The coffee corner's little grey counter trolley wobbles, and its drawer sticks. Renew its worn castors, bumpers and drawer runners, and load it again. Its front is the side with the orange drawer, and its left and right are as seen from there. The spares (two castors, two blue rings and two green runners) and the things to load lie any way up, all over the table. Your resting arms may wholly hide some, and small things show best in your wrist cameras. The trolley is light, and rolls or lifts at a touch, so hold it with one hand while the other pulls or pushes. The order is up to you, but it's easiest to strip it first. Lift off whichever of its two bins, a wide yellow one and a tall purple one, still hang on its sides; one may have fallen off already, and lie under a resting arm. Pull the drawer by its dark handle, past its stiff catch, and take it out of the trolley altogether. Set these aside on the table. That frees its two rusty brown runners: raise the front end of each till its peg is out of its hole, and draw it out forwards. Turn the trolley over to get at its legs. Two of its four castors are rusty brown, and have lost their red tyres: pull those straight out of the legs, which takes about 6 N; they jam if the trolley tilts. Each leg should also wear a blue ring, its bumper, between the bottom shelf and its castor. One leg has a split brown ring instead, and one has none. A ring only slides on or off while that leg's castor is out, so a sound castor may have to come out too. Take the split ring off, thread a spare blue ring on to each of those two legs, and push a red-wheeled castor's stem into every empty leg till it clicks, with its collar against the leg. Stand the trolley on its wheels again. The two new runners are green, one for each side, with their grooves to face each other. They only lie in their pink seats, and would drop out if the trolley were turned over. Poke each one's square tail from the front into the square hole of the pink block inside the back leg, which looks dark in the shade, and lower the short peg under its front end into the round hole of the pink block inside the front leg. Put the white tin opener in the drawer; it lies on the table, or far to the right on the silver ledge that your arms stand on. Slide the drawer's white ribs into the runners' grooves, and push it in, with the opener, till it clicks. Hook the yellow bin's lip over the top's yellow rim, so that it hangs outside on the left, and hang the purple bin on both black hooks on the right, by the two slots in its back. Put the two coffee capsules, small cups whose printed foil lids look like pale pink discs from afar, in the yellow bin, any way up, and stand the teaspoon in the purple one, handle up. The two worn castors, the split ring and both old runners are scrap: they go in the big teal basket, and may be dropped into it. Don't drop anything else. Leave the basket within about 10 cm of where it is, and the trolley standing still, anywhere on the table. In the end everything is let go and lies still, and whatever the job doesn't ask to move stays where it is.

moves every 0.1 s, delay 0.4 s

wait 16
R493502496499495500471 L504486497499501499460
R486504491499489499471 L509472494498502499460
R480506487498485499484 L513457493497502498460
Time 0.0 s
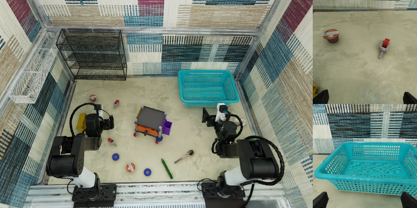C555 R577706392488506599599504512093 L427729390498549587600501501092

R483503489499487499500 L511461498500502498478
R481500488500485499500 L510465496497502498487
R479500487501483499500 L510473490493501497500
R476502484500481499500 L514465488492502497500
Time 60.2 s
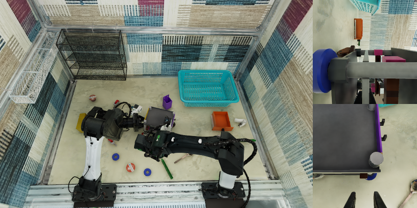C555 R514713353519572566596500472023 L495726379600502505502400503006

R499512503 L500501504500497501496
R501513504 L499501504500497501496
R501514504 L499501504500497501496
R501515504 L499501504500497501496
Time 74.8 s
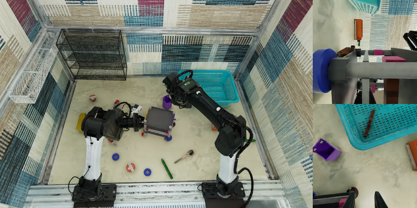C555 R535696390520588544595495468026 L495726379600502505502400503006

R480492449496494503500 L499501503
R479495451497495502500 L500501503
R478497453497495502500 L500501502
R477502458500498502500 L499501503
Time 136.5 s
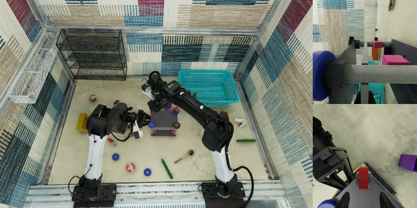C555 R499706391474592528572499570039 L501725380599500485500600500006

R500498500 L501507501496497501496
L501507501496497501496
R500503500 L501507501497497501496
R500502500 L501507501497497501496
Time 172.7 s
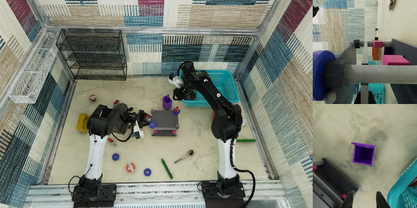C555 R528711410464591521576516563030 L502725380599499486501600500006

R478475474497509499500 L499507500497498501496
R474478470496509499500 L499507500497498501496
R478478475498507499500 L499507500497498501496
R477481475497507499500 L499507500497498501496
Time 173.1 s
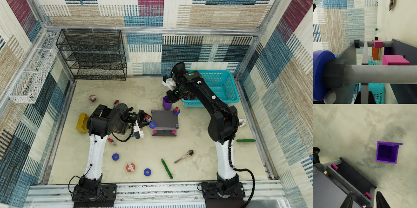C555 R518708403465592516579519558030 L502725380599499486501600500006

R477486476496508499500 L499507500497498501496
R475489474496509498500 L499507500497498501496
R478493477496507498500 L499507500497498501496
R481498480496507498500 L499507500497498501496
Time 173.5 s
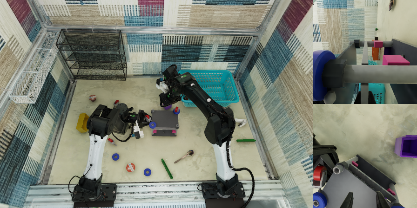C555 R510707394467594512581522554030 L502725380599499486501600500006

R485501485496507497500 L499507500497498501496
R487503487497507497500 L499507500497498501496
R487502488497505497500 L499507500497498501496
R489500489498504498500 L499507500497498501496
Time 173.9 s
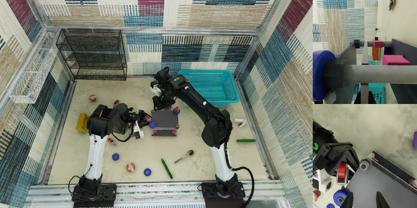C555 R502705387467594509583525549030 L502725380599499486501600500006

R492500492499504498500 L499507500497498501496
R493499493499504498500 L499507500497498501496
R492499492499503498500 L499506500497498501496
R492500492499503498500 L499507500497498501496
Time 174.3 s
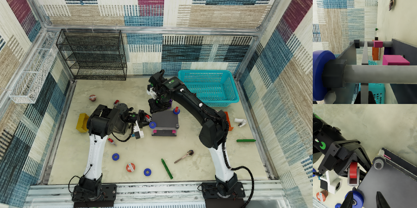C555 R497707383468594506585527545030 L502725380599499486501600500006

R492499492500502498500 L499507500497498501496
R494498494 L499507500497498501496
R496497496 L499507500497498501496
R498497498 L499507500497498501496
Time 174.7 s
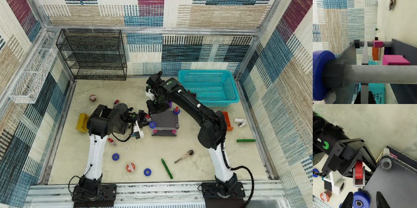C555 R495708382468595505586527542030 L502725380599499486501600500006

R499497498 L499507500497498501496
R499497499 L499507500497498501496
R499497499 L499507500497498501496
R500497499 L499507500497498501496
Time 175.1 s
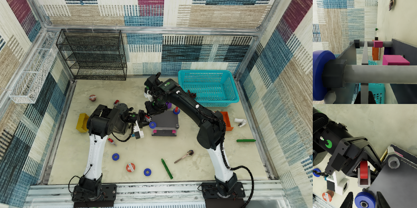C555 R494708380468595504587528542030 L502725380599499486501600500006

L499507500497498501496
L499507500497498501496
L499507500497498501496
L499507500497498501496
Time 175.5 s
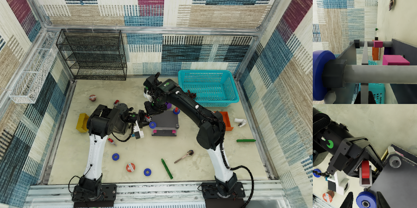C555 R493708380469595505587526541030 L502725380599499486501600500006

L499507500497498501496
L499507500497498501496
L499507500497498501496
R498505501 L499507500497498501496
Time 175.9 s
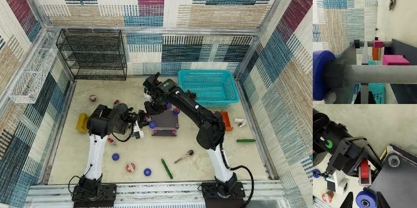C555 R494708380470595506588525541030 L502725380599499486501600500006

R496510501499499500500 L499507500497498501496
R494514501 L499507500497498501496
R493517502 L499507500497498501496
R493518501499498500500 L499507500497498501496
R495515501 L499507500497498501496
R496514501 L499507500497498501496
R495515501 L499507500497498501496
R495516500498498500500 L499507500497498501496
R495517500498498500500 L499507500497498501496
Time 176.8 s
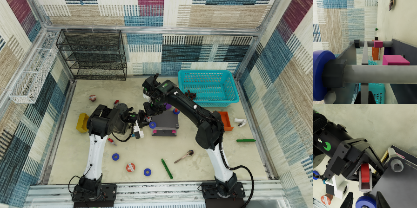C555 R493710380470595505588525541030 L502725380599499486501600500006

R496514500 L499507500497498501496
R496510499 L499507500497498501496
R497508499 L499507500497498501496
R497507498 L499507500497498501496
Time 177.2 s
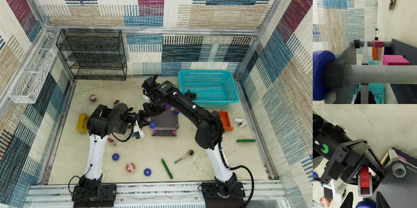C555 R492713381471595505588525541030 L502725380599499486501600500006

R497508498 L499507500497498501496
R497508498 L499507500497498501496
R498507498 L499507500497498501496
R498504498 L499507500497498501496
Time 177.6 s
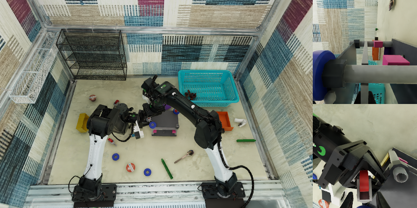C555 R492713381471595505588525541030 L502725380599499486501600500006

R498502499 L499507500497498501496
L499507500497498501496
L499507500497498501496
L499507500497498501496
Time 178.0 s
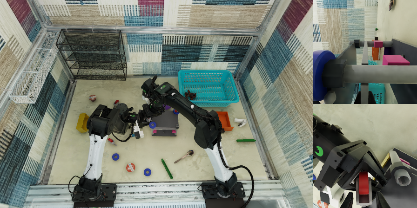C555 R492715381471595504587525542030 L502725380599499486501600500006

L499507500497498501496
L499507500497498501496
R500499500500500500494 L499507500497498501496
R500499500500500500494 L499507500497498501496
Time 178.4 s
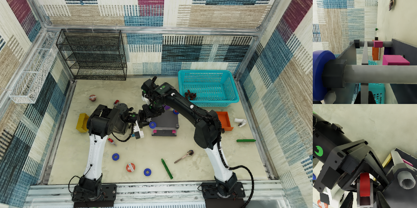C555 R491716381470595503587526542030 L502725380599499486501600500006

R500499500500500500495 L499506500497498501496
L499507500497498501496
L499507500497498501496
L499507500497498501496
R499500501 L499507500497498501496
R499502501 L499507500497498501496
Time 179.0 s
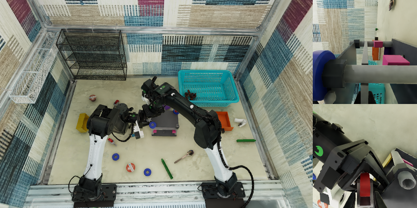C555 R491716381470595503587526542023 L502725380599499486501600500006

R498503501 L499507500497498501496
R497504501 L499507500497498501496
R497504502 L499507500497498501496
R497506502 L499507500496498501496
R498505502 L499507500497498501496
R499503501 L499507500497498501496
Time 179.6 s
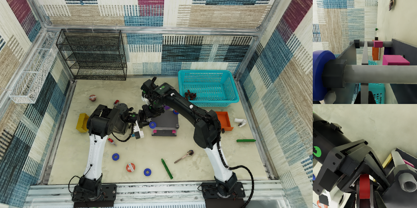C555 R491717380470595502587526543023 L502725380599499486501600500006

R500503501 L499507500497498501496
R500503500 L499507500497498501496
R500503500 L499507500497498501496
R500503500 L499507500497498501496
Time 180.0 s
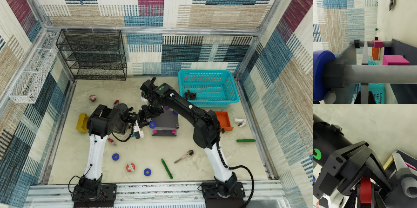C555 R490717381470595503587526543023 L502725380599499486501600500006

R500503500 L499507500497498501496
R501502500 L499507500497498501496
L499507500497498501496
L499507500497498501496
L499507500497498501496
L499507500497498501496
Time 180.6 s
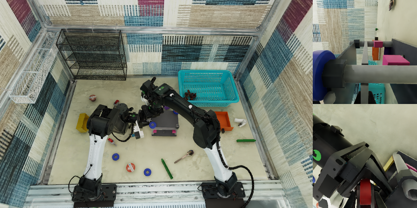C555 R490718381470595503586526543023 L502725380599499486501600500006

L499507500496498501496
R501500500500500499477 L499507500497498501496
R501500500500500499477 L499507500497498501496
R501500500500500499481 L499507500497498501496
R500500500500500500482 L499507500497498501496
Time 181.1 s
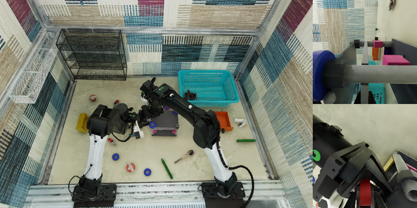C555 R490718381470595503586526543023 L502724380599499486501600500006

R501500500500500499482 L499507500497498501496
L499507500497498501496
L499507500497498501496
L499507500497498501496
L499506500497498501496
L499507500497498501496
L499507500497498501496
L499507500497498501496
L499507500497498501496
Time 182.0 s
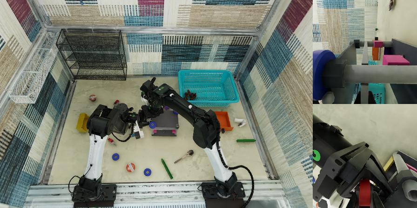C555 R490718381470595503587526543019 L502725380599499486501600500006

L499507500497498501496
L499507500497498501496
L499507500497498501496
L499507500497498501496
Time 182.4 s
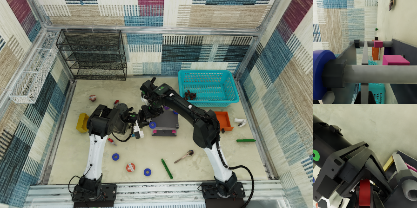C555 R490718381471596503587525543019 L502725380599499486501600500006

L499507500497498501496
R499498503 L499507500497498501496
R499495506 L499507500497498501496
R499490507 L499507500496498501496
R498485508 L499507500497498501496
R498476508502501502490 L499507500497498501496
R499470506503500503490 L499507500497498501496
R499462503509501506490 L499507500497498501496
R500454500516502509490 L499507500497498501496
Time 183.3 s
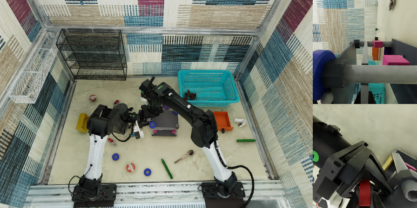C555 R490717381473596501587524542019 L502725380599499486501600500006

R502452498523503511490 L499507500497498501496
R501450497528504514490 L499506500497498501496
R502450496530505515490 L499507500496498501496
R502449495530505516490 L498507501496498502496
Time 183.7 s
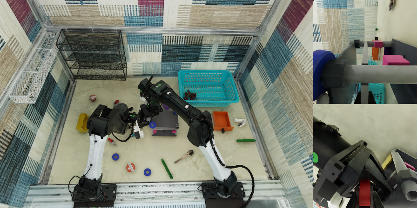C555 R490717381475597501588522543019 L502725380599499486501600500006

R502451495531506516490 L497507502495497502496
R502451495531506516490 L495507503494497502496
R503453494530505516490 L495508504494497502496
R503454493529505515490 L495508504493496502496
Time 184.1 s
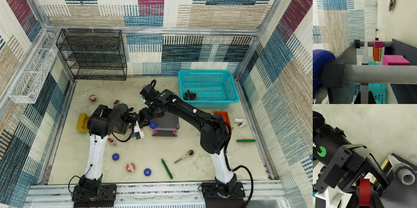C555 R492714379470592525587516546019 L503724379599499485501600503006

R504455492529505515490 L495508504493496502496
R505456491530505515490 L494508505492496502496
R505458490530504515490 L493509507491495502496
R505459490530504515490 L492509508490495503496
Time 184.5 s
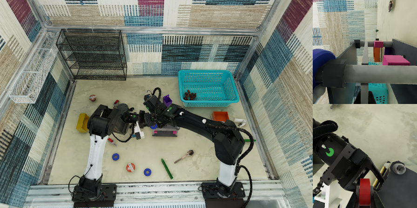C555 R493712377464579550588510547019 L503724378599499484502600505006

R505461490530504514490 L491510510489494503496
R506462490531504514490 L490510511489493503496
R507464489531504514490 L490510512488493503496
R508465489531504514490 L490510513488492503496
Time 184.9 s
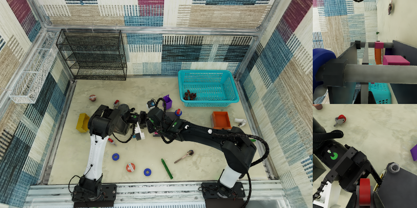C555 R494710375461562569589506545019 L504723377598499481503600508006

R507466491524503512490 L490511513487492503496
R507468492522504511490 L490511515486491504496
R507470493522504511490 L488511517486491504496
R507470493522505512490 L488511518486490504496
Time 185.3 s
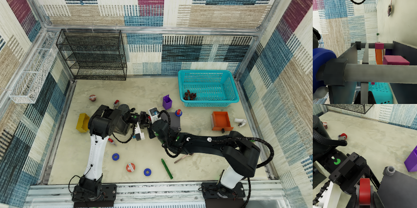C555 R495708372458539582589502545019 L504723376598499480503599510006

R508472492523505513490 L488511518485490504496
R509473491523506514490 L488511518485490504496
R509473492519505513490 L488511518485490504496
R510474495514505511490 L488511518486490504496
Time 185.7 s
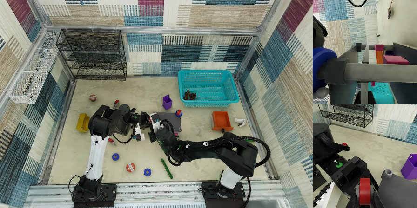C555 R496708370457524587589497545019 L505723375598499479503599511006

R513474499509505510490 L488510516487491503496
R513477503507505509490 L489508512492493502496
R510480502505503509490 L490507510495495502496
R509483501504502508490 L490507508496496501496
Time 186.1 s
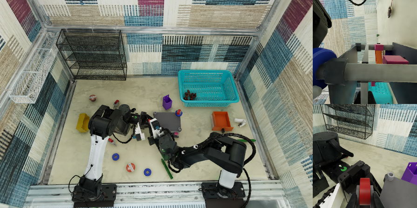C555 R494707367456509590590494544019 L504724377598499482502600505006

R507484501504502508490 L490506508497496501496
R505484501503501507490 L490506508497496501496
R503486501503501506490 L490507508496496501496
R502490501502500504490 L490507508496496501496
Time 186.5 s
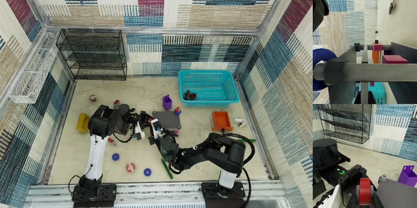C555 R496705368459505591591495541019 L504724378599500484501600501006

R501493500 L490507508496496501496
R501495500 L490507508496496501496
R500497500 L490507508496496502496
L491507508496496502496
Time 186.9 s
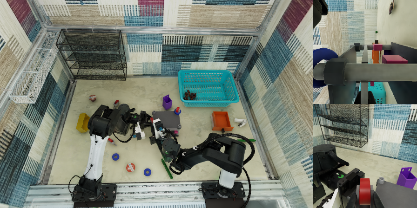C555 R497702368460501592592498540019 L504724378599499484501600501006

L491506508497496501496
L490506508497496501496
L490506508497496501496
L490506508496496501496
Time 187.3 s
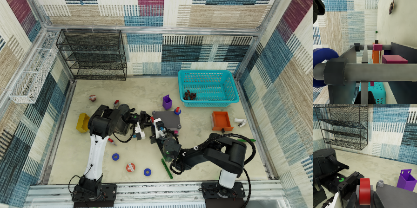C555 R497701368460499592592499540019 L504724378599499484501600501006

L490507508496496501496
L490507508496496501496
L491507508496496501496
L491507508496496502496
L491507508496496502496
R502504501 L490506508497496501496
R504505502 L490506508497496501496
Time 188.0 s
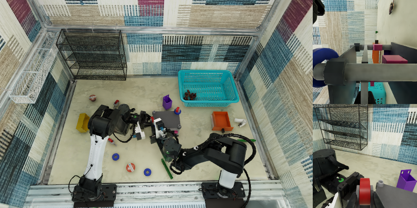C555 R497701368460499592592499540019 L504724378599499484501600501006

R505507503 L491506508497496501496
R505508502 L491506508496496501496
R504508502500499501490 L491507508496496501496
R502506500 L490507508496496501496
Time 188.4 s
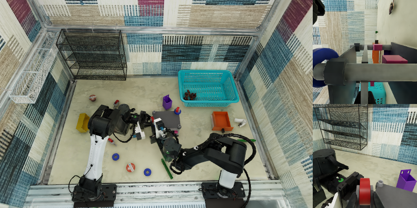C555 R498701368461500592592499539019 L504724378599499484501600501006

R499505499 L490507508496496502496
R497505499 L491507508496496502496
R497506499 L491506508497496501496
R497506499 L490506508497496501496
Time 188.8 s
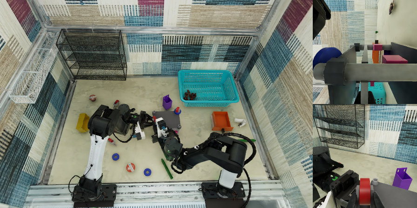C555 R500702370462500593593499538019 L504724378599499484501600501006

R497506498 L491506508497496501496
R497506498 L491506508496496501496
R498505499 L490507508496496501496
R499503499 L490507508496496501496
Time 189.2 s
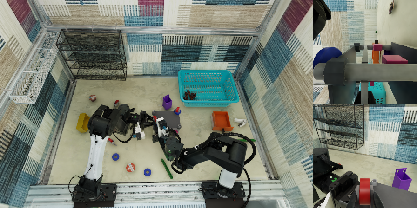C555 R500702370462499592592499538019 L504724378599499484501600501006

L491507508496496501496
L491507508496496502496
L491507508496496502496
L491506508497496501496
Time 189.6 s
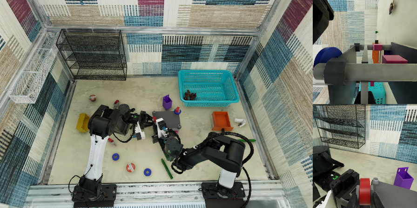C555 R500703369460500592592499540019 L504724378599499484501600501006

L491506508497496501496
L491506508497496501496
R499501499 L491507508496496501496
R499502499499500501490 L491507508496496501496
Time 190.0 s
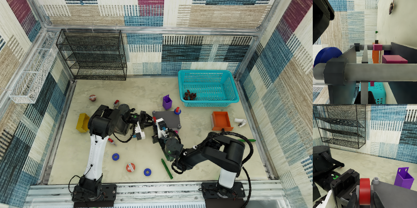C555 R500703369460500592592499540019 L504724378599499484501600501006

R499503499 L491507508496496501496
R500504500 L491507508496496502496
R500504500 L491507508496496502496
R500504500 L491506508497496501496
R501505499 L490506508497496501496
R501507500 L491506508497496501496
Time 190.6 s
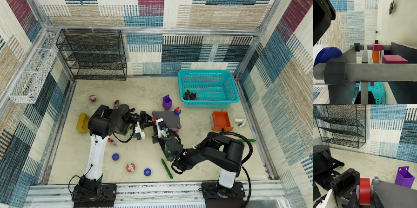C555 R500704369460500592592500540019 L504724378599499484501600501006

R501507499 L491506508496496501496
R500507500 L491506508496496501496
R501507500499500497490 L491507508496496501496
R501507500499500497490 L491507508496496501496
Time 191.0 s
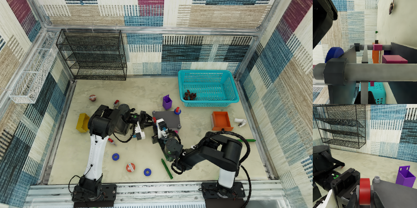C555 R500704369460499592592502540019 L504724378599499484501600501006

R501507500499500497490 L491506508496496501496
R500506500499500497490 L491507508496496502496
R500506500499500497490 L491507508496496502496
R500506500499500497490 L491506508497496501496
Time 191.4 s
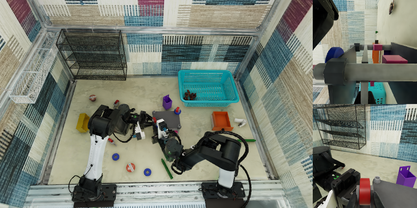C555 R500704369460498592592502540019 L504724378599499484501600501006

R500506500499500497490 L491506508497496501496
R500506500499500497490 L491506508497496501496
R500506500499500497490 L491506508497496501496
R500506500499500497490 L491506508496496501496
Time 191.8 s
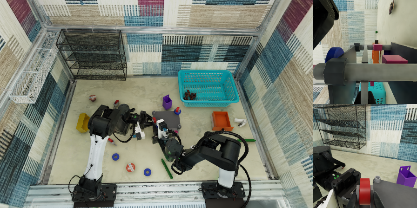C555 R500705369460498592592502540019 L504724378599499484501600501006

R500506500 L491507508496496501496
R500505500 L491507508496496501496
R500505500 L491507508496496502496
R500505500 L491507508496496502496
R500509500 L491506508497496501496
R500512500 L491506508497496501496
R500514500 L491506508497496501496
R501515500 L491506508497496501496
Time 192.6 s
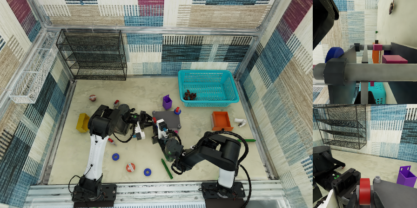C555 R500705369460498592592502540019 L504724378599499484501600501006

R501509501 L491507507496496501496
R502501500501501503490 L491507507496496501496
R502501500 L491507507496496501496
R502501500 L491507507496496501496
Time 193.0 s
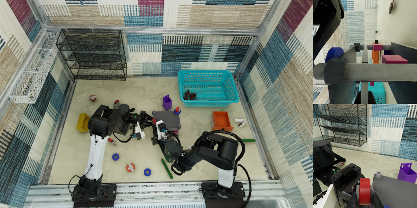C555 R499710369459502591591499541019 L504724378599499484501600501006

R502501501 L491507507496496502496
R502501501 L491507507496496502496
R502501501 L491506507497496501496
R502501501 L491506507497496501496
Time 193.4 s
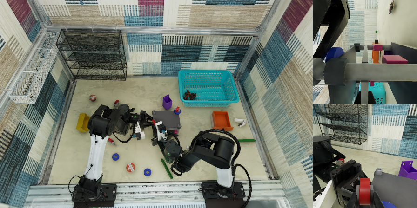C555 R499710369459500591591500541019 L504724378599499484501600500006

R502501501 L491506507497496501496
L491507507496496501496
L491507507496496501496
L491507507496496501496
